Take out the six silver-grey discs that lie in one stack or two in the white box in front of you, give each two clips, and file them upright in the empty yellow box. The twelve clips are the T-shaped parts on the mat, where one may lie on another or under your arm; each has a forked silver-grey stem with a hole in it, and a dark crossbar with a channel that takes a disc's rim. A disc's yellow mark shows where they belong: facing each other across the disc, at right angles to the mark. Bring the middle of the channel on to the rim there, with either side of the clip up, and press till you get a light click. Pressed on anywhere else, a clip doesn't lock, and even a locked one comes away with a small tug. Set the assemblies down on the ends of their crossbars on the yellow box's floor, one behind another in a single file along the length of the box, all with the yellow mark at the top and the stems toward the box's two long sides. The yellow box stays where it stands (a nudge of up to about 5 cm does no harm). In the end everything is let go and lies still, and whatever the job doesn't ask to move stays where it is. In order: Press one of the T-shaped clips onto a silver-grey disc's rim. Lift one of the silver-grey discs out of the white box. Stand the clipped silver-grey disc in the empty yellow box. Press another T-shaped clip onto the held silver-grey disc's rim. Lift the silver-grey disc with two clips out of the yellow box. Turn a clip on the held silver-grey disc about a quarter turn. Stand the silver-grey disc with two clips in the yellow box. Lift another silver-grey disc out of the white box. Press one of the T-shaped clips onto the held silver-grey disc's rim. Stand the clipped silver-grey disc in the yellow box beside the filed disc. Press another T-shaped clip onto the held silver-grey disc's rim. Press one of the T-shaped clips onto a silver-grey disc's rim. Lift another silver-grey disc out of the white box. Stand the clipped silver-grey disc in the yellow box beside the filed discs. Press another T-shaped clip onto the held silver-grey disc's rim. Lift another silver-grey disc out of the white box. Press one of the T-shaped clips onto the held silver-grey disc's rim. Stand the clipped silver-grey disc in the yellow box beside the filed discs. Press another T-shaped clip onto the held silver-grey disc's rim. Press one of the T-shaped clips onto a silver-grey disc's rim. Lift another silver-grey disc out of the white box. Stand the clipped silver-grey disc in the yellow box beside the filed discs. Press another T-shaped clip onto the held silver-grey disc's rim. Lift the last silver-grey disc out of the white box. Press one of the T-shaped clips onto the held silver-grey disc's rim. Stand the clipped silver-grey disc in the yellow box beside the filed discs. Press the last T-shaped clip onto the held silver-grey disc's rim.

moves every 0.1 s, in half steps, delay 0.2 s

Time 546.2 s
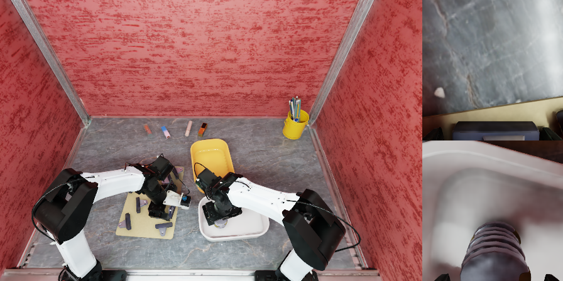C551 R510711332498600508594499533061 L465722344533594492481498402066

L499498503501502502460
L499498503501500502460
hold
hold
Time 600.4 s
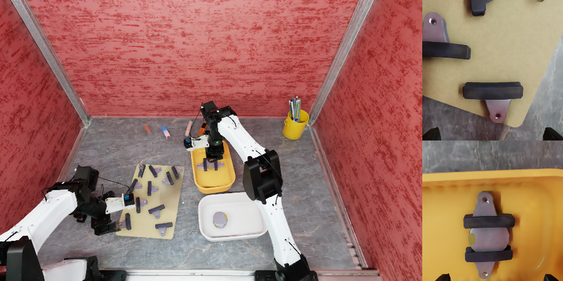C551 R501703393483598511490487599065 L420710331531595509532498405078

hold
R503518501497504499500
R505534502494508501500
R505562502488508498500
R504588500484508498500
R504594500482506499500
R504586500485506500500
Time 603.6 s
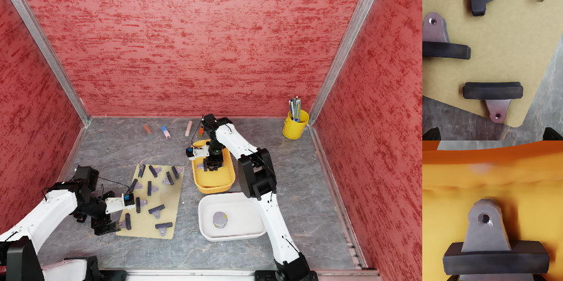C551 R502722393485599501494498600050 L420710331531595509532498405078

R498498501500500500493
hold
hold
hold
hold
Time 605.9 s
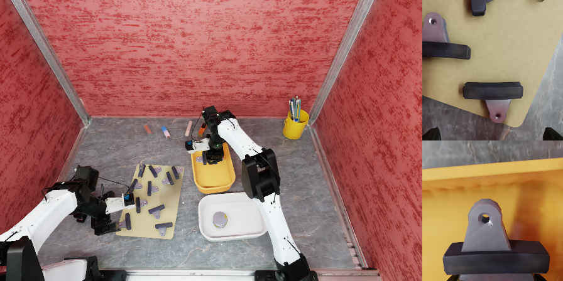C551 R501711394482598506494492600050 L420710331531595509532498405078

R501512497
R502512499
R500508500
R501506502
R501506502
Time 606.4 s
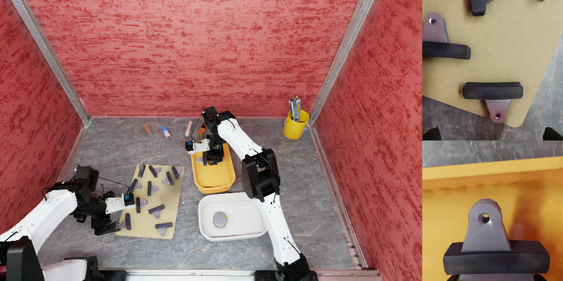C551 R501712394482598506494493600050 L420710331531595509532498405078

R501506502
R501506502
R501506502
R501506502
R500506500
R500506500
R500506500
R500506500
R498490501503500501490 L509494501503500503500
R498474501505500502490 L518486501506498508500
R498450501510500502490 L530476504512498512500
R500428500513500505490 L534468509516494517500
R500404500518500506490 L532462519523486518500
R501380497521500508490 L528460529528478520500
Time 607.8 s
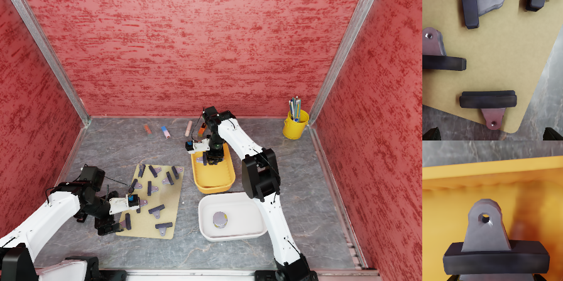C551 R501711394482598506495493600050 L424708330529595510530501404078

R498376494520504511490 L524458535531472517500
R496384491516510513490 L524456540535472515500
R485410474499534522490 L526454541539472509500
R472434460483556531490 L531452541541474504500
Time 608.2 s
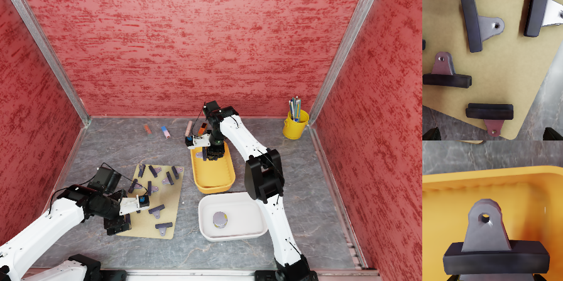C551 R501702394479597512495487599050 L431703331521596520531513406078

R458450444464578537490 L533448542543476499500
R449454441454590544490 L536444543543476494500
R438450442444602546490 L540442544544478490500
R428446438435606547490 L545438544544478486500
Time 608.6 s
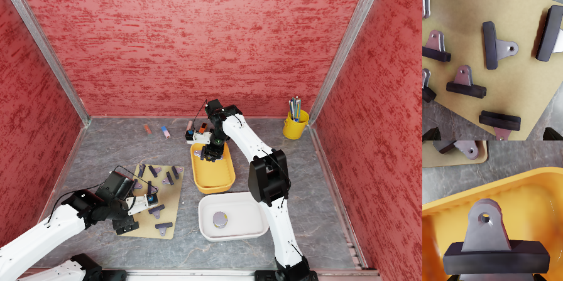C551 R499698389472596507522500598050 L437698332516592535535528411078

R423440437431604543490 L548436545543478479500
R422440435430598539490 L549434544544478475500
R428442438425594532490 L551430543544480470500
R432444438422592527490 L552430541542480467500
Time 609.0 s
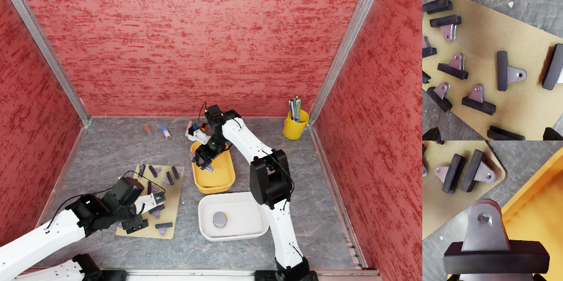C551 R491697380457590493563535569050 L445694334519585548540538417078

R435444439418588522490 L554430540540480461500
R436446438415584519490 L553432538539482459500
R437444440412580514490 L554434535536484456500
R437446440411578510490 L555436531534486453500
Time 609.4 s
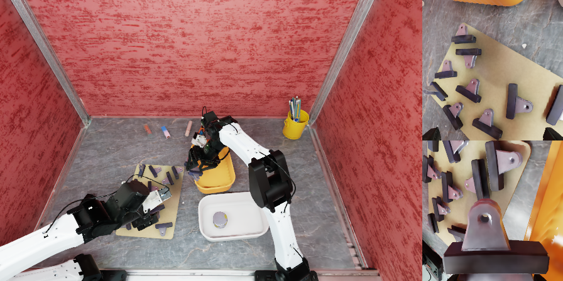C551 R484697371445581481580558515050 L453687337527574561549544425078

R442448442415568504490 L553444536530486454500
R448452444422560501490 L550450541529486457500
R459452459442544501490 L543468549523488466500
R470454470460532502490 L536490554518490475500
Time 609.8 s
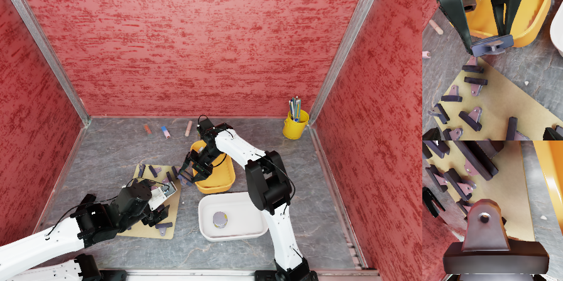C551 R476697363435569468574549454050 L462681340538560570560542432078

R480452483480520504490 L524500546513492484500
R486454488492510506490 L517500539510492487500
R489454489501504506490 L511490526511494489500
R489454489505502507490 L508484518509496490500
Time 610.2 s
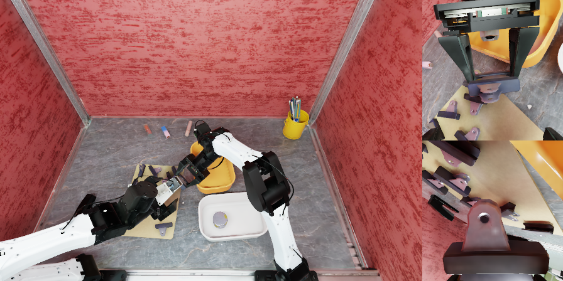C551 R474698360432565465568537436050 L466683345539556573563541434078

R490454491506500508490 L504482514509496492500
R489454489508498508490 L501484513508496492500
R490460491508498508490 L501484513508496492500
R493474494504498505490 L501484513508496492500
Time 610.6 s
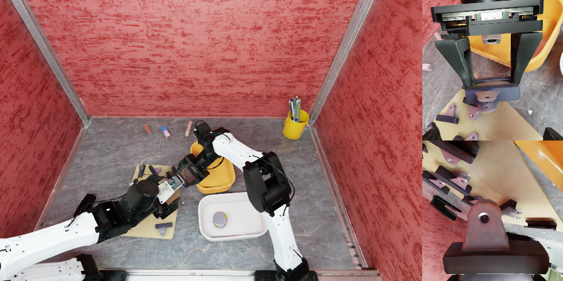C551 R473696360431564465566536435050 L467684346540556573564540434078

R497492499 L500486511508496494500
R501506502 L499492507507496495500
R501508502 L498496505
R501508502 L497498503
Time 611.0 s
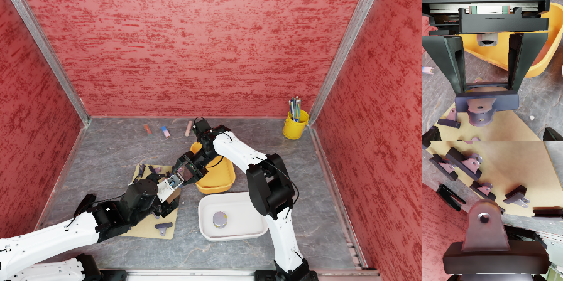C551 R472691359429562467566540437050 L468682347541553574566540436078

R501508502 L496498502
R501508502
R501506502
R501506502
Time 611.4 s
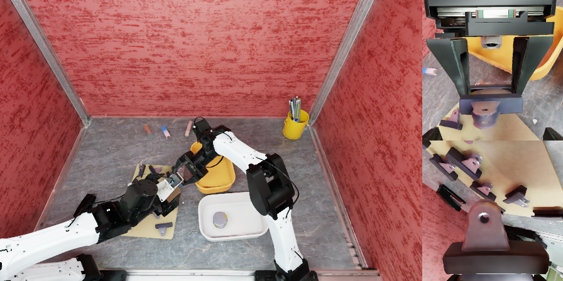C551 R472691359429562467566540437050 L468682348541551576567540437078

R501506502
R502506504
R502506504
R501506502
R499504503
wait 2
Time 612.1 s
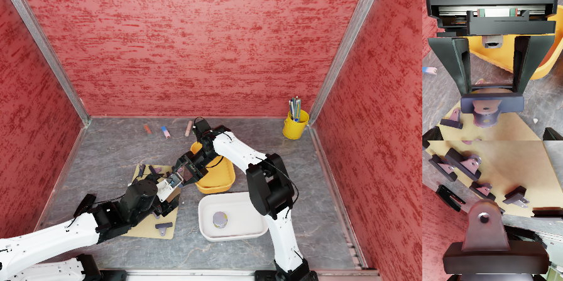C551 R472691359430563466566540436050 L467682348540551576567540438078

hold
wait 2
L506508508499500503492
L510514518501498502492
L514522529501498502495
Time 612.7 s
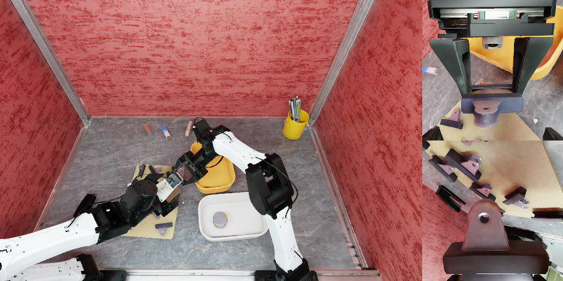C551 R472691359430563466566540436050 L467682348540551576567540438077

L518522538
L518514538504498498500
L521506534505500496500
L522498525507502495500
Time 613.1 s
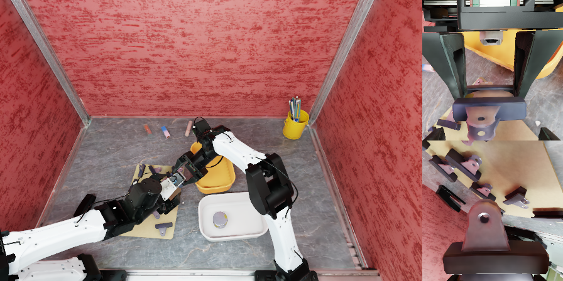C551 R472691359430563466566540437050 L468686351538553576567541438071

L519496520505502496500
L515492515506504498500
L512494512
L511494511
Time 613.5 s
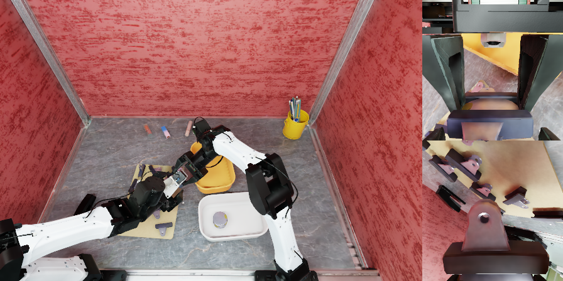C551 R472691359430563466566540437050 L469688354537552577569540440071

L510496509
L509498507
L509498507
L509498505
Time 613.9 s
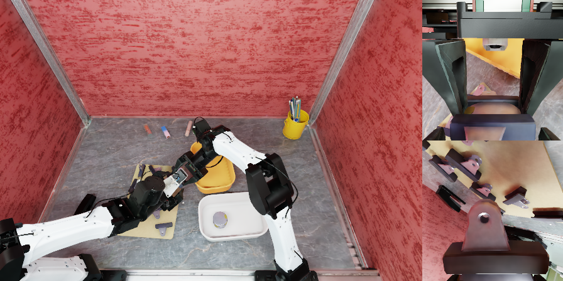C551 R472691359430563466566540437050 L470687354538551577569541440071

L506496504
L506492504
L503492503
L503492503
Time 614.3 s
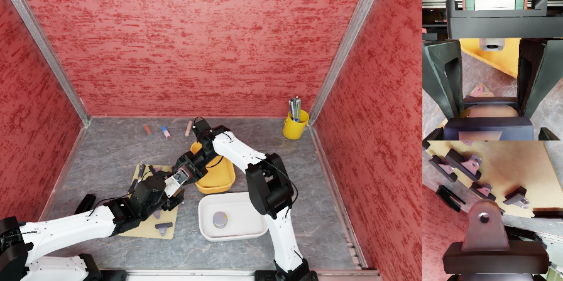C551 R472691359430563466566540437050 L470688355538551577567541439071

L503494501
L501496502
hold
hold
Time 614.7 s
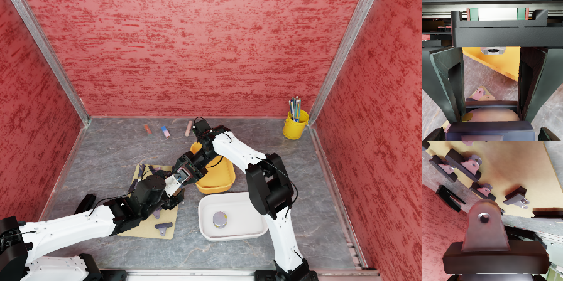C551 R472691359430563466566540437050 L471687355539550577568541439071

hold
L500500500500500500487
L500500500500500500487
L500500500498500501493
hold
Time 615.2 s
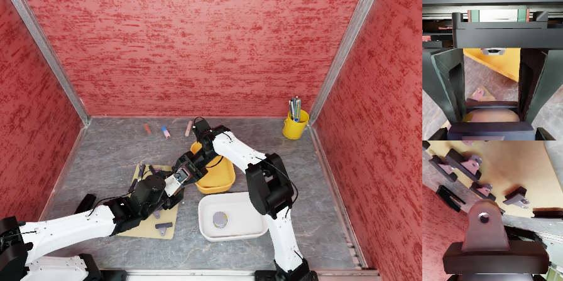C551 R472691359430563466566540437050 L471687355539550577568541439062

hold
hold
L499504498500500500460
L497504499500500500460
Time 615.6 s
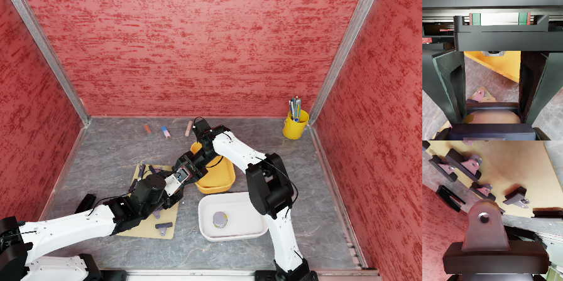C551 R472691359430563466566540437050 L471687355539550577568541439059

L497504499500500500460
L497504499500500500460
L499504498500500500460
L499504498
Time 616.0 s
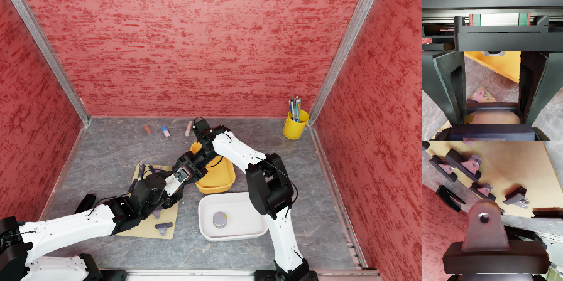C551 R472691359430563466566540437050 L471687355539550577568541439058

L497504499
R498496496498500501490 L497508497498498501490
R496492491497500503490 L495512498497498503490
R494486487496498506490 L492516497
R493482483492498508490 L490518498496498506490
R494486487494498507490 L492516497495498504490
R496490491495500504490 L494512496
R496490491495498504490 L495512498
R496490491495498504490 L495512498
R496490491495500504490 L495512498
R496490491496500506490 L495512498
R496490491496498506490 L495512498
R496490491495498504490 L495512498
R496490491495500504490 L495512498
R496490491 L495512498
R496490491 L495512498
R497488493 L495510498
R497486493 L495506498
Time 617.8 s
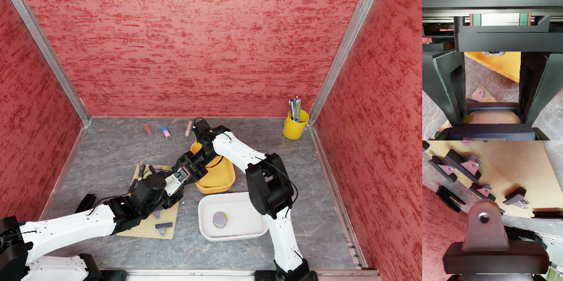C551 R472692359430562466566540436050 L471687355539551577568541439058

R497486493 L495506498
R497486493 L495506498
R497486493 L495506498
R497486493 L495506498
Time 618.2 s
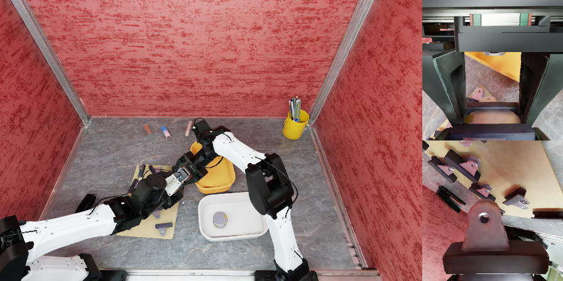C551 R472692359429562466566540436050 L471687355538552577568541439058

R498486494 L495506498
R499496498501498502517 L497502497
R502506504502500499517 L500496496
R502506504501500497512 L500496496
R504510505 L508480503506500493490
R522502515507502491500 L514470507511502489490
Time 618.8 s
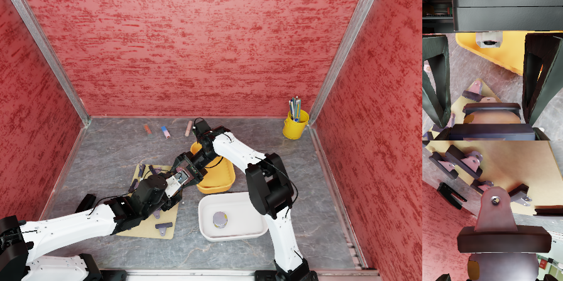C551 R471691358428559465565541436065 L469690354536556575566541437058

R539494529512502486500 L519462509512502486490
R551484539520498487500 L519462509519514505490
R558478545529494487500 L521464508527524521490
R561490537535488485460 L519466509537542551490
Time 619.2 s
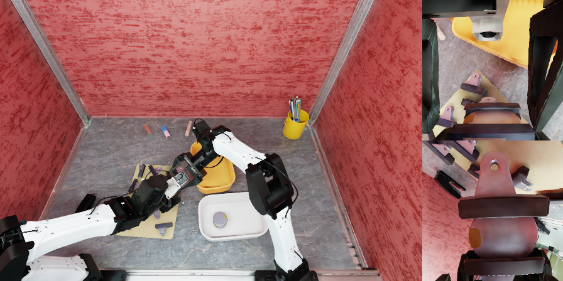C551 R471687356427556461565540435065 L468692353534559574565542437058

R557504526536482482460 L519466509544554572490
R550510520541476480471 L518470507549568594490
R549516527546474480492 L518468507551576609490
R547522534547476478500 L518466507552578611490
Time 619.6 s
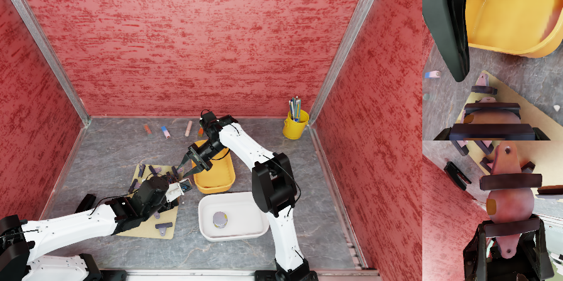C551 R476679359426556462566548443024 L468692353531560574538563433058

R546530541549478477500 L519466509549578610490
R541544539542482476500 L521466508544572598490
R533556536535484474500 L523466508540566587490
R520572526528488473500 L525464507531552563490
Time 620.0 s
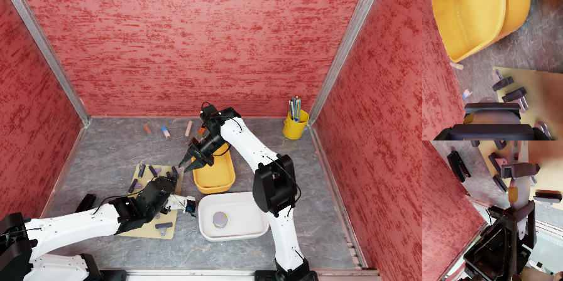C551 R477673359429560464570560461019 L469692353526562574473578444058

R508582523524492475500 L525464509524538542490
R504588524519496474500 L524466509519524520490
R501588523518498475500 L524466509516516506490
R506572530518500477500 L524466509513510499490
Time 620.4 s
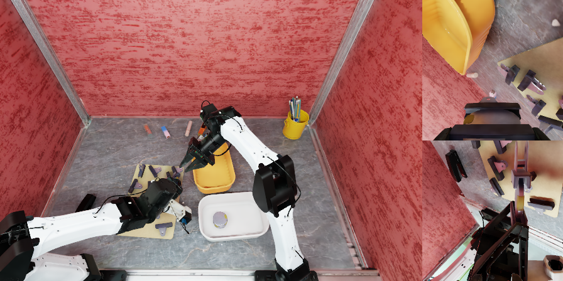C551 R478674359431563465572562469019 L470691353522564574436566462058

R514566533518502477500 L525466509511508495490
R519560535516504476500 L525466509511506491490
R520560533515504474500 L525466509511504491490
R522556532515504474500 L524468509509504490490
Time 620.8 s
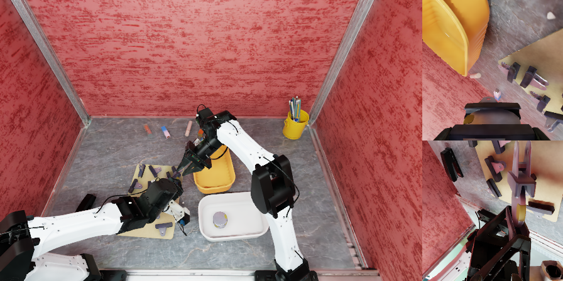C551 R475677358432563464573562471019 L470691353522564574431563466058

R522556532515504474500 L519472509507502491490
R522554530512504477500 L511482506506500493490
R519550524510504478500 L505494502
R518544521507502482500
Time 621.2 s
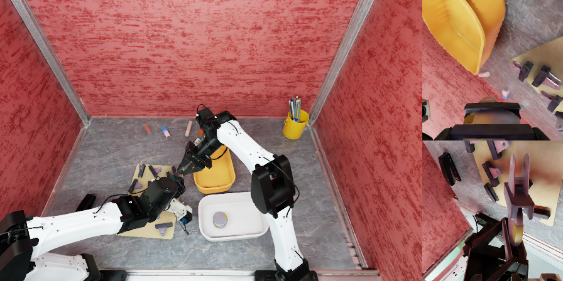C551 R476678359433566466574561473019 L473688354525560576432567469058

R515536515504502485500
R511524511504502489500 L497504497
R507508506504500494500 L497504497
R505500502 L497504497
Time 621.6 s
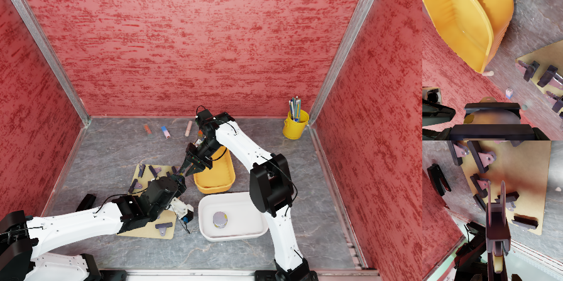C551 R477684361437571468578557474019 L473687354526559577433568470058

R503496501 L497506497
R500494500 L496506500
R497494499 L497504499
R497494499 L497504497
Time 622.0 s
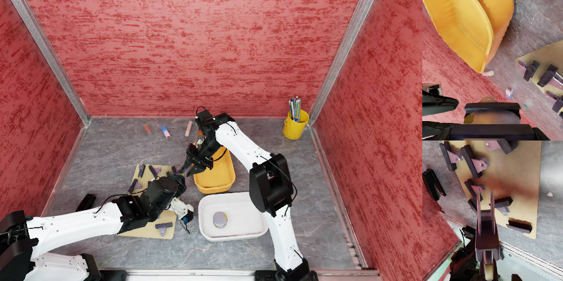C551 R478685361439573469579555474019 L473686354526559577433568470058

R497494499 L497504499
R498494501 L497504499
R498494501 L497504499
R498494501 L497504499
R497494499 L497504499
R497494499 L497504499
R497496499 L497504499
R500496500 L497504499
R500496500
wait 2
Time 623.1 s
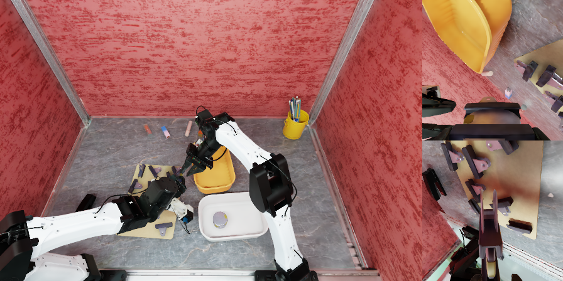C551 R478685362439573470579556475019 L473687354525559577433568470058

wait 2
R496498495496502500500 L504496500500504500490
R493496494494504501500 L509494501502506499490
R493498494495504498500 L514488503503508497490
R494502496497504497500 L519482503504508494490
R494504496497504497500 L519480505506508493490
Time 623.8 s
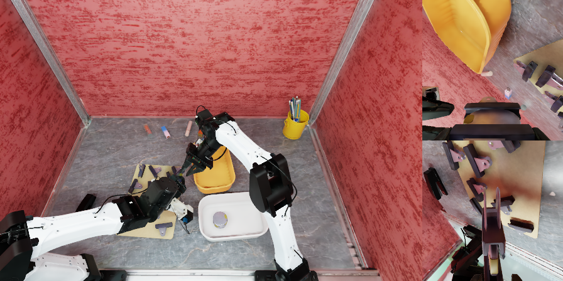C551 R478684361438573469579556474019 L473687354525559577433568470058

R494506496 L520476507508506492490
R494504496 L519478505508506492490
R494504496 L518480506506506493490
R496506495 L513482505504504494490
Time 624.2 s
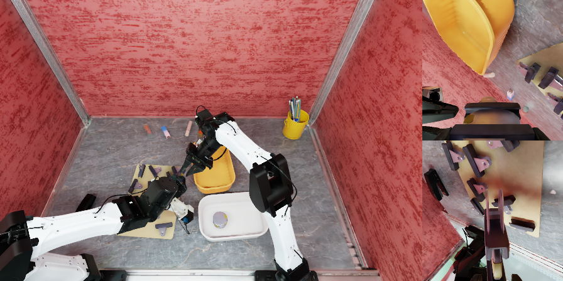C551 R478684361438572469579555472019 L474686354527558577433569472058

R495504498 L512484503505504496490
R497506497 L512484503505504496490
R499504498 L512484503505504496490
R502504499 L511486504503504497490
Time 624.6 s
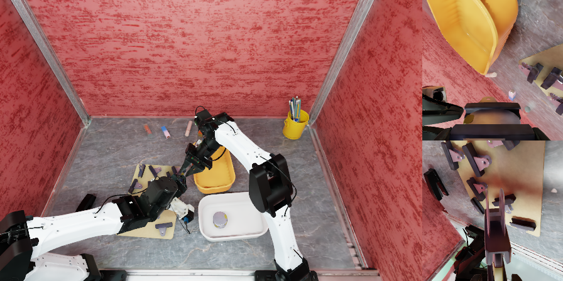C551 R477684361439572469579555472019 L474686354528558577433569472058

R502506499 L508488503
R504504498 L507490501
R502504499 L505490502
L505490502
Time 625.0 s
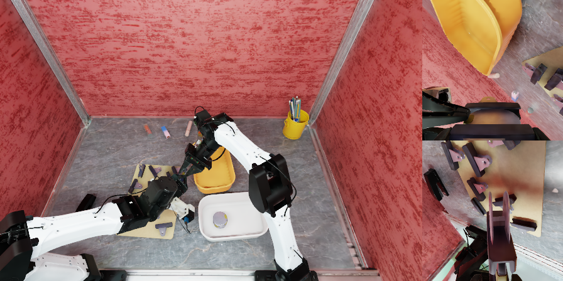C551 R477685361439572469579555471019 L475686354529557577433570474058

L503490503
L503492501
hold
hold
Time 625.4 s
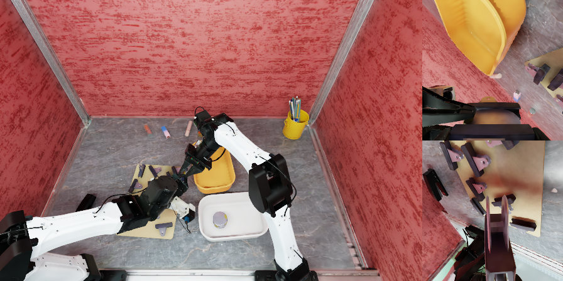C551 R477685361439572469579554471019 L476684354530556577434570474058

hold
R502500499501500497481
R502500499501500497481
R500498500502500499493
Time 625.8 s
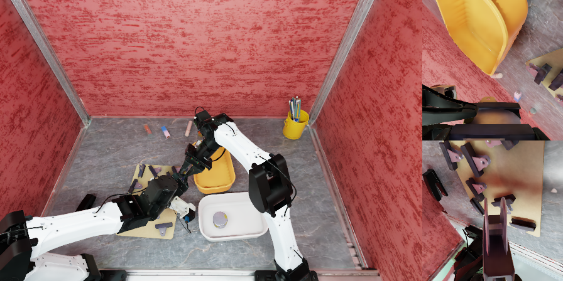C551 R477685361439573469579554471013 L476684355530556577434571475058

R501498502502500499493
R500498500502500499493
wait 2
L498500501502498499514
L498498501502500499513
L499498503502498499511
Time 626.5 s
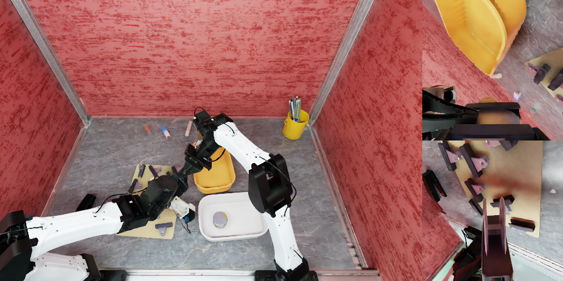C551 R477685361439573469579554472007 L476684354530557577434570474058

R500496500
R499494498 L497506499
R499494498 L497508499
R499494498 L491496480
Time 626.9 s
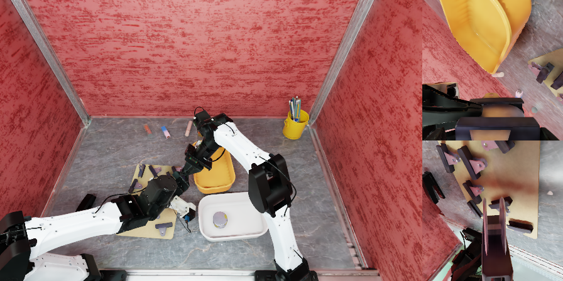C551 R477686361440574470580553472007 L476683355531555578435571475070

R499494498 L485484461496500502500
R497494499 L475478441489494494500
R497494499 L466478432483486486500
R508498514518484501493 L456510443467466473509
